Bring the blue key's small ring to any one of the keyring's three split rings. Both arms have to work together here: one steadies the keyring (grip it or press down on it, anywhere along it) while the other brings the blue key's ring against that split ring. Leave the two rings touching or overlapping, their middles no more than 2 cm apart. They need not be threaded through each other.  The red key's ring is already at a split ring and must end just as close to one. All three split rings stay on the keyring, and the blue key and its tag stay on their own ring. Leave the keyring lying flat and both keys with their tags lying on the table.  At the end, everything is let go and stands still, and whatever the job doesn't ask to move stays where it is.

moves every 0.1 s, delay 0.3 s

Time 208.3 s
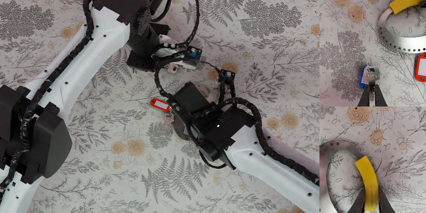C577 R531687283512594532595499468019 L505682314538592487462503407007

L509500501504509495500
L509501501503508495500
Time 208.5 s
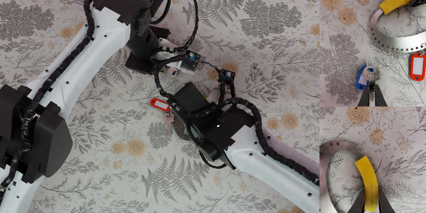C577 R531687283512594532595499468019 L505684312537592484459500409007

L510500503503507495500
L510501502503506495500
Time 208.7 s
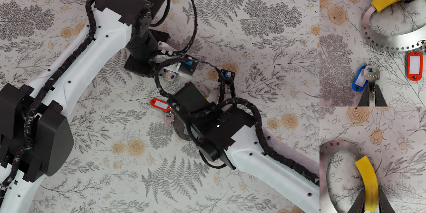C577 R531687283512594532595499468019 L504685310536592481455499411007

L510502502504506496500
L510501502504506495500
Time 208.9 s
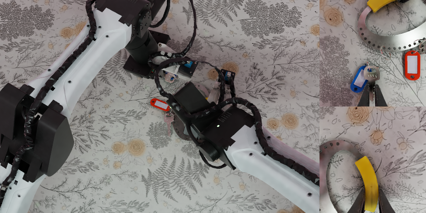C577 R531687283512594532595499468019 L504685309535591479453498412007

L510500503504505496500
L509500505505504496500
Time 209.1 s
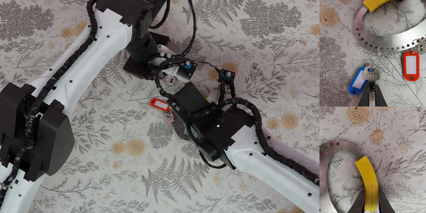C577 R531687283512594532595499468019 L504686309535591478451498413007

L509499506505504497500
L508500506505503497500
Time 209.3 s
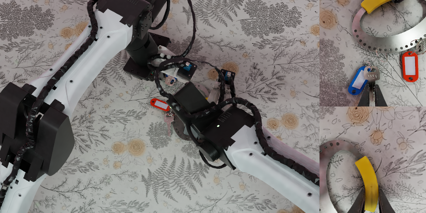C577 R531687283512594532595499468019 L504686308536591477450498413007

L508499507505503497500
L508499507505503497500
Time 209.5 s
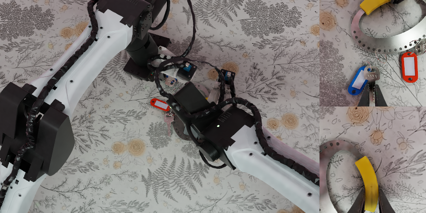C577 R531687283512594532595499468019 L504686308536590477450498414007

L507499506505502498500
L506499505504502498500
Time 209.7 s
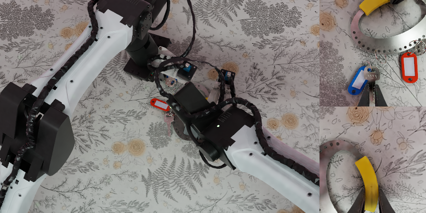C577 R531687283512594532595499468019 L504686308536590477449498414007

L504499506503501499500
L501499506
